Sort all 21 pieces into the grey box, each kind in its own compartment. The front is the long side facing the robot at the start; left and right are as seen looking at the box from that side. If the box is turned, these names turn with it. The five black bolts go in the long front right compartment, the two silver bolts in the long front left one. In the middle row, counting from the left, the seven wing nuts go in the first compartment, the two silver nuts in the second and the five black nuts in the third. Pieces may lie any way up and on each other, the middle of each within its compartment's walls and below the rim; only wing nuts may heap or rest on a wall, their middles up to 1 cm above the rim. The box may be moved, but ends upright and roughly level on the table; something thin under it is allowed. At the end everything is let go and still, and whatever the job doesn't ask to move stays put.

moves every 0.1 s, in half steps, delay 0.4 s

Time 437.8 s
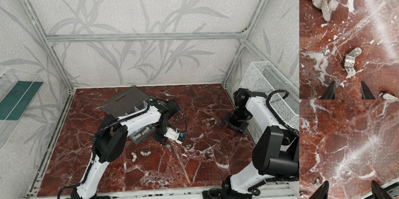C548 R599676348499600499574500432059 L521694346522597487457498410033

L511498495498504494500
L505500496
hold
hold
hold
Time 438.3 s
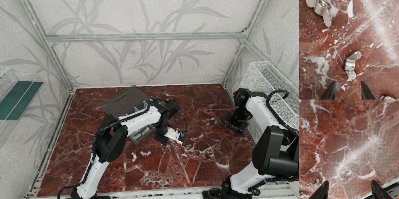C548 R599676348499600499574500432059 L523694345525596486455498411033

hold
L498502501501510502500
L497504500501522502500
L499510498500532500500
L502512499500538500500
L506516498500528500500
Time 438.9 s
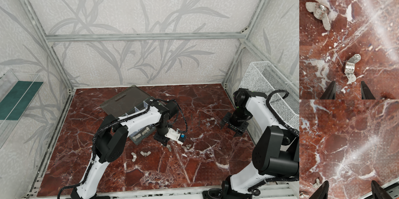C548 R599676348499600499574500432059 L523694344526595485453499412033

L506516498500518500500
L506516495500508500500
L508510497
L508512497
L506516495
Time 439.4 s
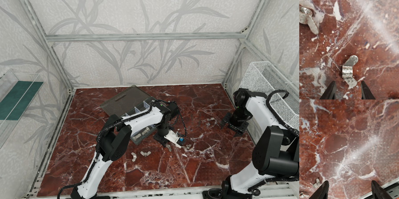C548 R599676348499600499574500432059 L523698344522596481439498420033

L505522494
L504526492
L504524492
L502518496
L502512499
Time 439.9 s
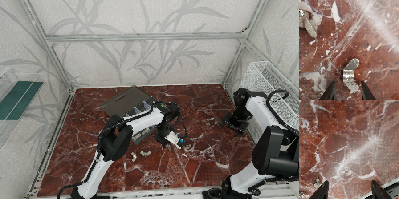C548 R599676348499600499574500432059 L524700344523596481437499422033

L502508499
L500508497
L500508497
L500506497
L500506497
